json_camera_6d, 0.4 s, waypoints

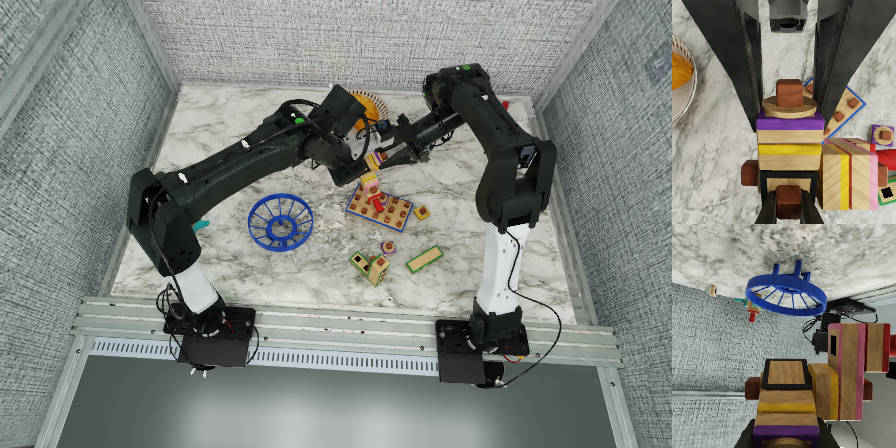R 100 -143 809, -82 48 31, 40 87 -28, 31. L 46 -123 795, 45 9 89, 39 87 -29, 13. Camera 865, 0 -46 -89
{"right": {"position": [0.100, -0.143, 0.809], "rotation": [0.407, 0.103, 0.908, 0.400, 0.873, -0.279], "gripper": 0.031}, "left": {"position": [0.046, -0.123, 0.795], "rotation": [0.802, -0.480, -0.355, 0.393, 0.873, -0.289], "gripper": 0.013}}

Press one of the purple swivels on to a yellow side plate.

{"right": {"position": [0.108, -0.147, 0.806], "rotation": [0.452, 0.093, 0.887, 0.391, 0.873, -0.290], "gripper": 0.000}, "left": {"position": [0.026, -0.108, 0.808], "rotation": [0.849, -0.466, -0.250, 0.392, 0.872, -0.294], "gripper": 0.000}}
